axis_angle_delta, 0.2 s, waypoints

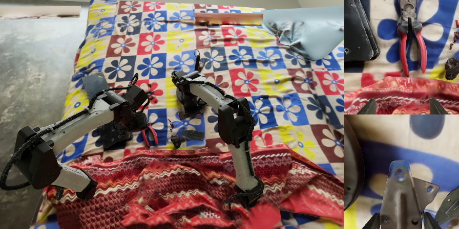R 382 -97 57, 7 -14 -99, -96 -29 -3, 50. L 238 137 134, 17 -13 -98, 26 -95 17, 61. Camera -145 -6 864, 54 0 -84, 4 -100 2

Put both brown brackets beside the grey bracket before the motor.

right position: -0.2 -0.2 -2.6; rotation: -0.89 0.40 0.22 3.0; gripper: 0.8
left position: -0.1 -0.1 0.0; rotation: 0.74 0.58 0.34 0.3; gripper: 6.2
